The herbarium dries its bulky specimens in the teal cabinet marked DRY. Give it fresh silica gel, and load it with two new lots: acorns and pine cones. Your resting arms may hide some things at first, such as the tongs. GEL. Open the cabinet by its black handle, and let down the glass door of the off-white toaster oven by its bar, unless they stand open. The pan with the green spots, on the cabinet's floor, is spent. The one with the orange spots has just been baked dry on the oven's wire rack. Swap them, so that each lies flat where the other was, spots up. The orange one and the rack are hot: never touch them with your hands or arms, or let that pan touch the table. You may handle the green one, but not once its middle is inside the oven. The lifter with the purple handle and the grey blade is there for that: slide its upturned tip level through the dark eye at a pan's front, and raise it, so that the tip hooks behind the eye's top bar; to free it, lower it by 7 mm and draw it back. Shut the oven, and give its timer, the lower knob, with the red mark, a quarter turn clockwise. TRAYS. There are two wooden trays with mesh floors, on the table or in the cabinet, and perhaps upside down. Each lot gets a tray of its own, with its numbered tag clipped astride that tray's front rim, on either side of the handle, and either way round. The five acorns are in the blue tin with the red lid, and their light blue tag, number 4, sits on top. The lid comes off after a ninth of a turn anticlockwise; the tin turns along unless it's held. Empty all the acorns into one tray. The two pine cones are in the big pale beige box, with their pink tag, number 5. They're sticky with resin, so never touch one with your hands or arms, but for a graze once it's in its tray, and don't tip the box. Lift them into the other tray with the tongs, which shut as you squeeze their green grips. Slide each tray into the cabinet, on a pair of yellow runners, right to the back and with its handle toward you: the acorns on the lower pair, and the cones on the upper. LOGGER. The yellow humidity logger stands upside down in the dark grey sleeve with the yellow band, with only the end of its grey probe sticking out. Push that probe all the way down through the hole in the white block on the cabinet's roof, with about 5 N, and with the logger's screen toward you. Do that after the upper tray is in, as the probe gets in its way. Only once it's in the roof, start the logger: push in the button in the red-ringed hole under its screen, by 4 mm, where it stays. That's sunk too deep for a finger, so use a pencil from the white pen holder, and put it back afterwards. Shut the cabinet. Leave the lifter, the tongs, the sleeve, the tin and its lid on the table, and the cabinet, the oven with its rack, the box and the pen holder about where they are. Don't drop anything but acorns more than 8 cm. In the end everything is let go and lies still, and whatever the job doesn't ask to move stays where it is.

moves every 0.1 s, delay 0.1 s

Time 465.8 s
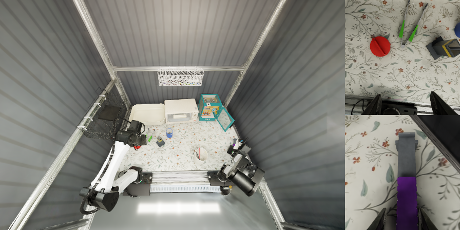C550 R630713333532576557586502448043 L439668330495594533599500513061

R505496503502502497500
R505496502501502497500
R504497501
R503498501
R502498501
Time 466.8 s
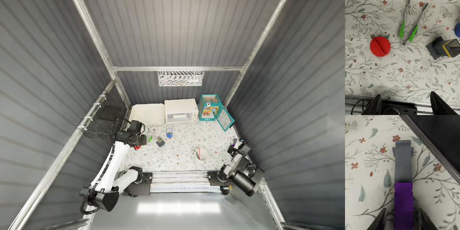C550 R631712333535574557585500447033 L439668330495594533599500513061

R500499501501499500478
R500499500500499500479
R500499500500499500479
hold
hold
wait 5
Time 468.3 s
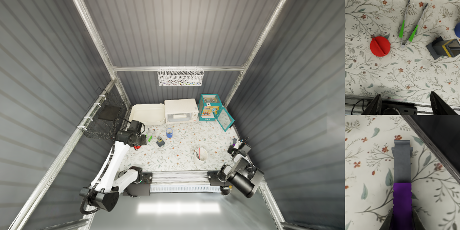C550 R631706333536573559585500448022 L439668330495594533599500513061

R464477488498493503490
R450508481492491507490
R449518492490490509490
R454517504492491507490
R461516513493493505490
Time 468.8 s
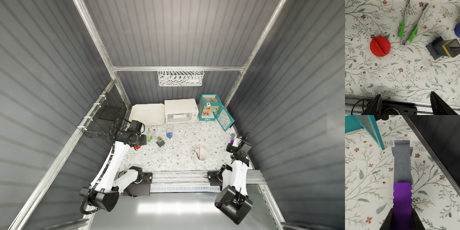C550 R618695334528570566592500461022 L439668330495594533599500513061

R478510510496498502490
R484503516498500500490
R485497523501500499490
R478493533502497498490
R487489529505500498490
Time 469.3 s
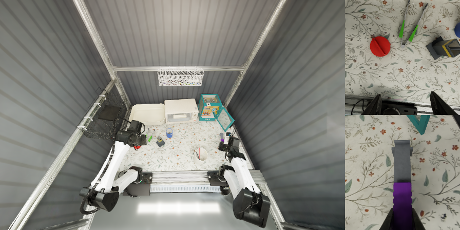C550 R604700339514578562597501476022 L439668330495594533599500513061

R489486532507501498490
R486485535507500498490
R479486541507496498490
R484487534507498498490
R488488535507499499490
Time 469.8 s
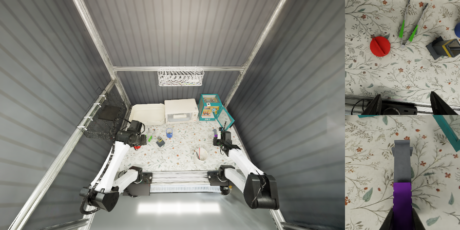C550 R594700350508578561599501486022 L439668330495594533599500513061

R488487540507498499490
R483488547506496499490
R487489537506498499490
R491489539507498499490
R495491540506499499490
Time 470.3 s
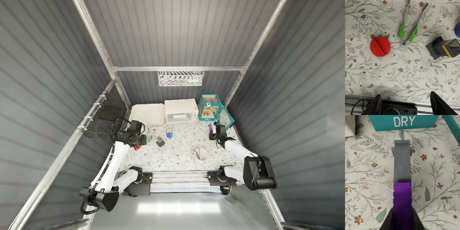C550 R588698362504578563600501493022 L439668330495594533599500513061

R495493543505498499490
R495493534505498499490
R496493529505499499490
R497496525504499499490
R497498525504500500490
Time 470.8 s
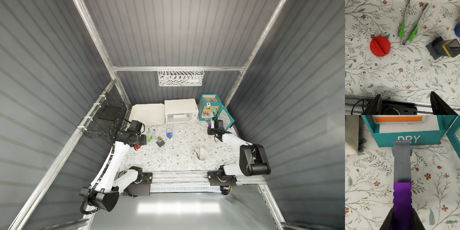C550 R587697374503576564600501494022 L439668330495594533599500513061

R497498519504500500490
R498497517504500500490
R498496516503500499490
R498497517503500499490
R498498516503500499490
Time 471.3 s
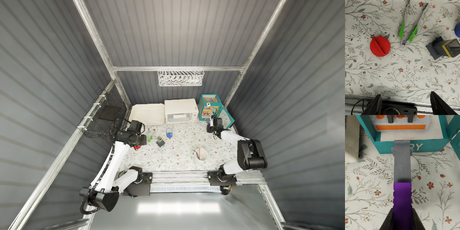C550 R586697379502576565600501495022 L439668330495594533599500513061

R498500515
R498500515
R499498513503501499490
R499497511503501500490
R499497508503501500490
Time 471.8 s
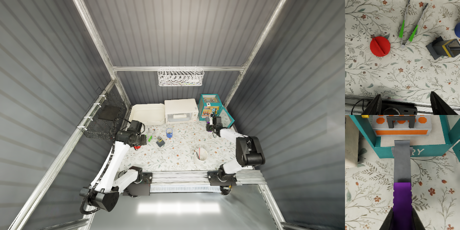C550 R586698382502576565600501495022 L439668330495594533599500513061

R499498507503501500490
R499499506
R499499506
R499499506
R499499504
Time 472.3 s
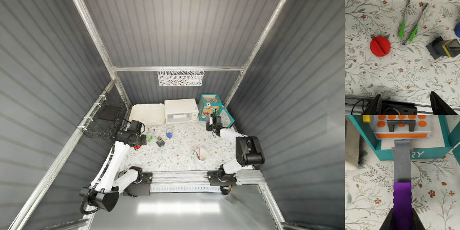C550 R586697383502575566600501495022 L439668330495594533599500513061

R499499503
R500498502
hold
hold
hold
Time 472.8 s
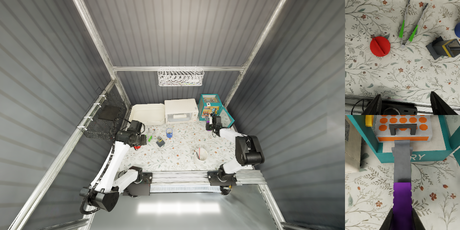C550 R586697384502574567600502495022 L439668330495594533599500513061

hold
R502503504
R502504508499500499490
R502504508
R503503507
R503502506499500499490
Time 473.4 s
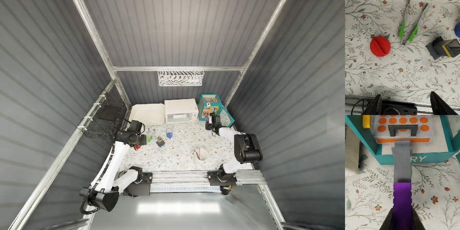C550 R586698386502575566600502495022 L439668330495594533599500513061

R503502507
R503502508
R504504507
R504504504
R504503501
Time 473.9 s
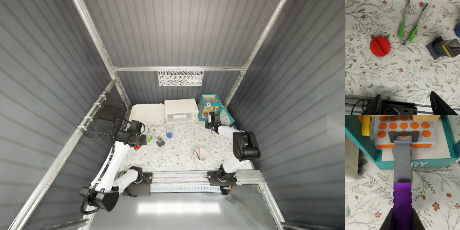C550 R585699390502575566600502495022 L439668330495594533599500513061

R503502500
R503501500
R503501499
R503501499
R502501499
R502501499
R502501499
R502501499
R501501499
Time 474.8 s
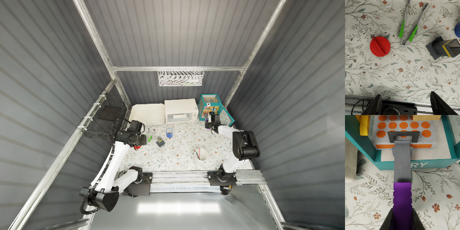C550 R586699390502575566600501495022 L439668330495594533599500513061

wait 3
R500501502
R500501505
R501501507
R501500508500501500490
R501500508
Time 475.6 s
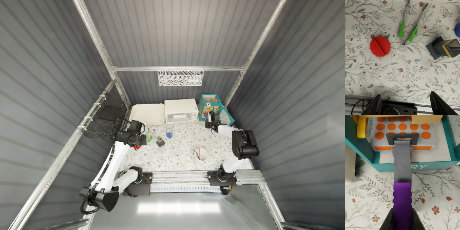C550 R586699392503575566600501495022 L439668330495594533599500513061

R500500507
R500501504
hold
hold
hold
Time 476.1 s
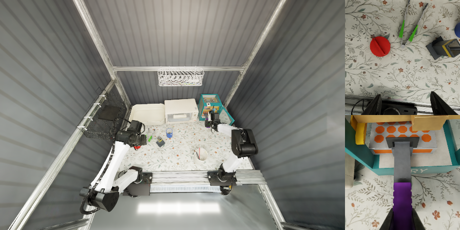C550 R586699394503575566600501495022 L439668330495594533599500513061

R500495501
R500489501
R503486502
R505484502501499500490
R510487502
R514489502502498500490
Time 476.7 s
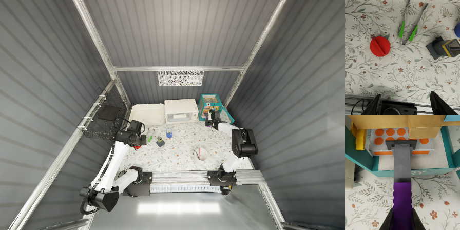C550 R587697395504576565600500494022 L439668330495594533599500513061

R513491503502496500490
R512493504502495501490
R505493504502495501490
R499497505502496501490
R495501505502496501490
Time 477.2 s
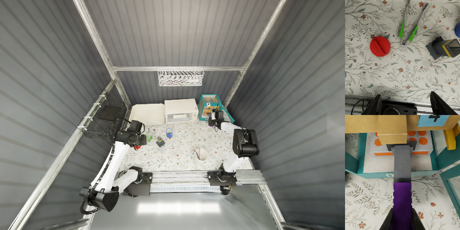C550 R594696395504576565600499494022 L439668330495594533599500513061

R494504506502497501490
R494505507502497501490
R494505507502497502490
R496504508503497502490
R495503506502497502490
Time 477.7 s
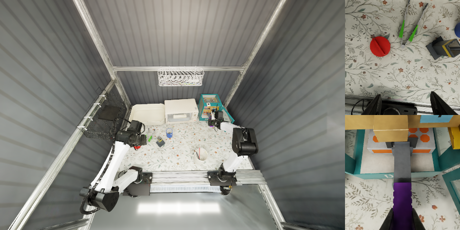C550 R594699396504576565600499495022 L439668330495594533599500513061

R494502504502497501490
R495501502
R495501501
R495501501
R495501501
R496501501
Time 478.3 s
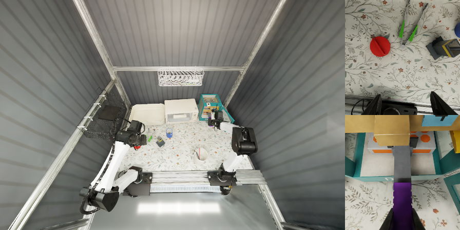C550 R594699398504575566600499496022 L439668330495594533599500513061

R497501500
R497501500
R498501499
hold
R500502498
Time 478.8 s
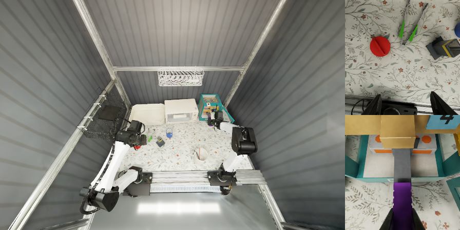C550 R593699398502575566600500497022 L439668330495594533599500513061

R500502498
R500502498
R500501498
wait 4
R501500495
R500500491
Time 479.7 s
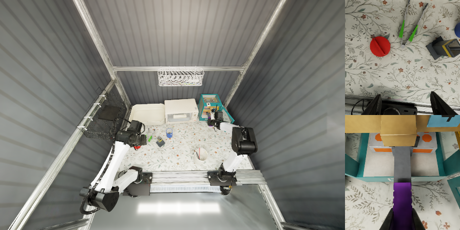C550 R593699398502575566600500497022 L439668330495594533599500513061

R500500487
R500500485
R500500485
R500499487
R500499487
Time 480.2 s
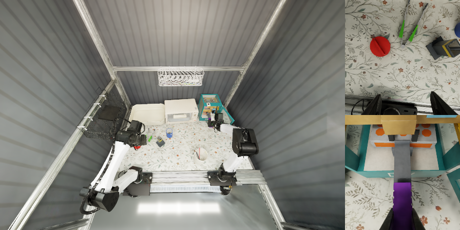C550 R593700395502574567600500498022 L439668330495594533599500513061

R500499486
R500499489
R500499492
R500499494
R500499495
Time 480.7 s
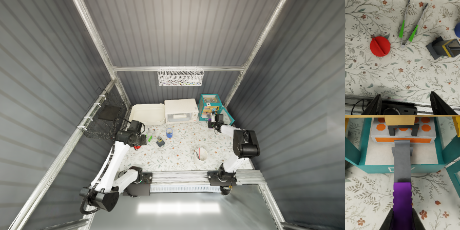C550 R593700393502574567600500498022 L439668330495594533599500513061

R500499495
R500499495
R500499496
R500499498
hold
hold
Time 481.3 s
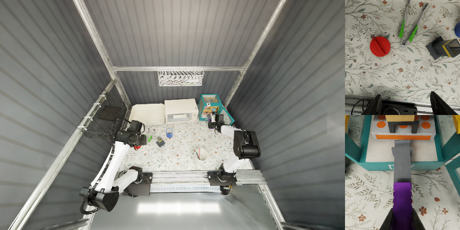C550 R593700391502575566600500498022 L439668330495594533599500513061

hold
R499498486
R499496471
R498495468
R501496467500503500490
R504495469502505500490
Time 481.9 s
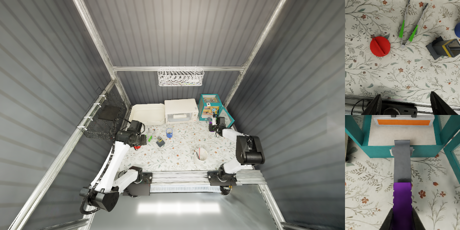C550 R592699382502576565600500498022 L439668330495594533599500513061

R507496466502507500490
R510496465503510500490
R513496466503512500490
R516498464503514500490
R514499474502512500490
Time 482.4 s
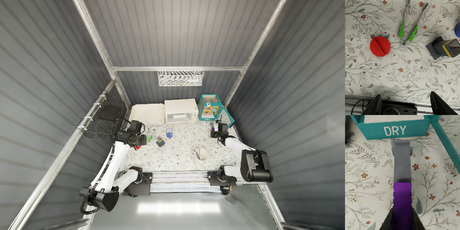C550 R594699365506576565599500490022 L439668330495594533599500513061

R515499473502513499490
R515500471502513499490
R517501462502515499490
R515500472501513499490
R515508474501512500490
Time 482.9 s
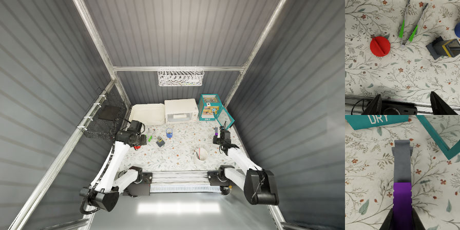C550 R597699351515574565597500477022 L439668330495594533599500513061

R514515476500512500490
R513519474500511500490
R511518485501509499490
R509515496502506499490
R507513503502505499490
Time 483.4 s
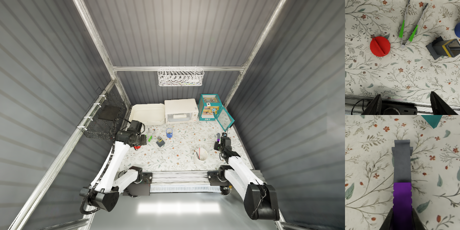C550 R600706340520576562595500469022 L439668330495594533599500513061

R506507509505504499490
R506502511506504499490
R506497512507503498490
R506499509506503498490
R505501508505503499490
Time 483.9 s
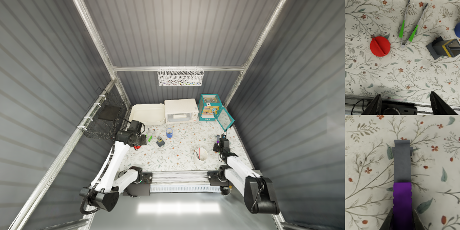C550 R600712340521577561595500467022 L439668330495594533599500513061

R505503507504503499490
R505505506503503499490
R505504504502502499490
R504503502
R504503499
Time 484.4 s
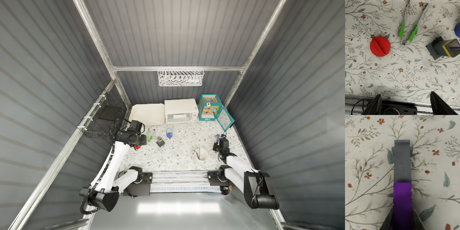C550 R600712342522574563594501467022 L439668330495594533599500513061

R504503499
R504503499
R504503499
R503503499
R502503499
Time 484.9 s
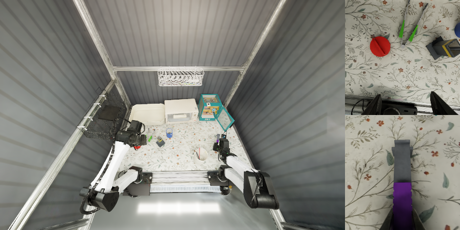C550 R601712342522574564594501466022 L439668330495594533599500513061

R502503498
R501504497
R501504497
R501504497
R501503497
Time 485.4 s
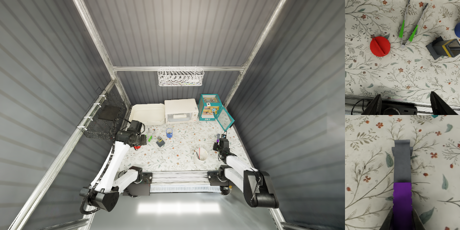C550 R601712343523573565594501466022 L439668330495594533599500513061

R501502497
R501502497499501500525
R501503497498501500525
R500503497498501500521
R498503497
R498503497
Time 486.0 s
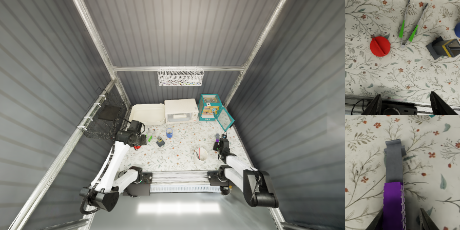C550 R602712342524573564593501465045 L439668330495594533599500513061

R499503497
R499488497 L506502504499507501470
R499472497 L512505508498513501470
R498469499 L514505509498514501484
R494457507504497499510 L516504511499516500500
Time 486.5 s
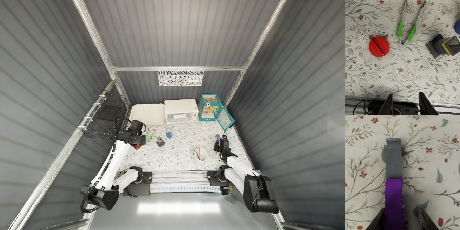C550 R602709340524575561593500464045 L441669331496595531600502506031

R490454509506495499510 L517504511499517500500
R489450510508494499505 L517504511499518500500
R486445513512493499500 L517503512499518500500
R483445513513492499500 L517502512500518499500
R480443513514491499500 L518501513500518499500
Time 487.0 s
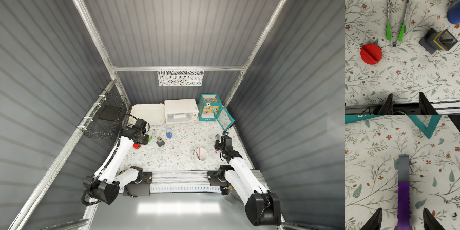C550 R598697340520574565595500470054 L446672334500596528599504489031

R486452513513494499500 L515499511501514499500
R486449514514494499500 L516499512501514499500
R484447514515494499500 L516499512500515499500
R480438515517492500500 L518500513500517499500
R485445515516494500500 L515499511500514498500
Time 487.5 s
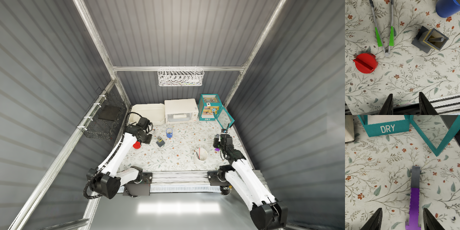C550 R591684342513568572598500482054 L451674338504597524595504470031

R486445513516495501500 L515499510500514498500
R484443513516494500500 L516499510500515498500
R479435514518492500500 L519500512500517499500
R484442513517494501500 L516500510500514499500
R485443512517494501500 L516499510500514498500
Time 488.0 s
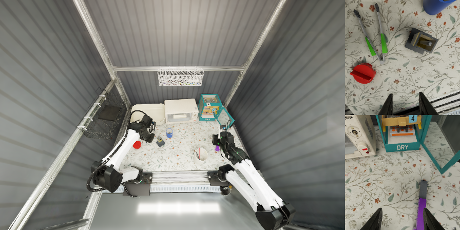C550 R585672344508560579599501490054 L455676340506598521590503456031

R485445511516494501500 L516499510500514498500
R482440511517492501500 L517499510500515498500
R483442511517493501500 L516500509500514498500
R489454510514496502500 L517501510499516498500
R493464508512498502500 L519501511499517498500
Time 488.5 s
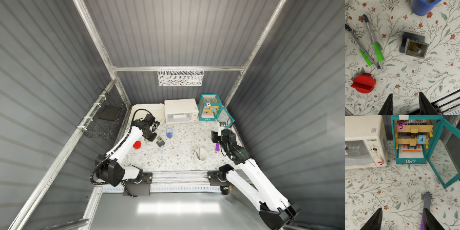C550 R580660346502553585600500498054 L459677343509598518582503443031

R496469508511499503500 L520501512499518498500
R496469507511499503500 L516500508500514498500
R496469507511499503500 L513499506500512498500
R496469507511499503500 L512499506500511498500
R496472507510499503500 L514499507499511498500
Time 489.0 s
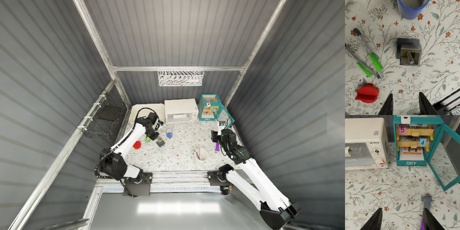C550 R580657347501551586600499499054 L464679346511598514572502430031

R497479505508499503500 L514501506499511498500
R498487503505499502500 L514501505499511498500
R499493501503500502500 L512500504499510498500
R499497501 L511498504499508498500
L509498503499505498500
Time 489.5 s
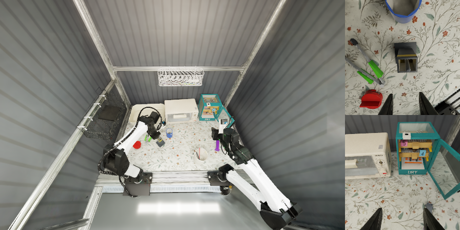C550 R579652348500545589600501500054 L466680348511599511565501424031

L507498501499503498500
L506498499499503497500
L506498499499502497500
L506498499499502498500
L504498500
